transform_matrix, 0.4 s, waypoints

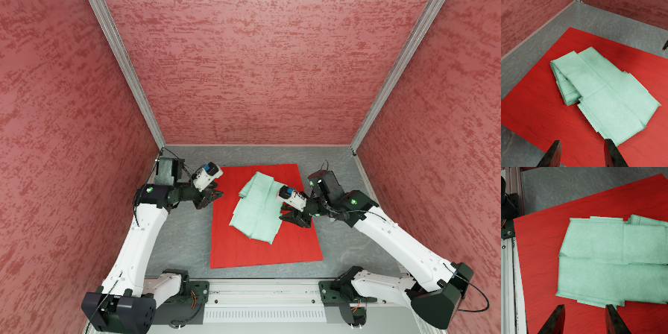R 201 -61 239, 16 70 -69, 96 -26 -4, 34. L 267 168 280, 41 -70 -58, -86 -51 1, 40. Camera -118 62 887, 63 -1 -78, -1 -100 1
right matrix: 0.210 0.964 0.160 0.201 0.661 -0.261 0.703 -0.061 0.720 -0.042 -0.693 0.239; gripper: 0.034
left matrix: 0.303 -0.861 0.408 0.267 -0.498 -0.508 -0.703 0.168 0.813 0.010 -0.583 0.280; gripper: 0.040

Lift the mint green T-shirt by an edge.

right matrix: 0.183 0.972 0.144 0.168 0.742 -0.233 0.629 0.006 0.645 -0.008 -0.764 0.159
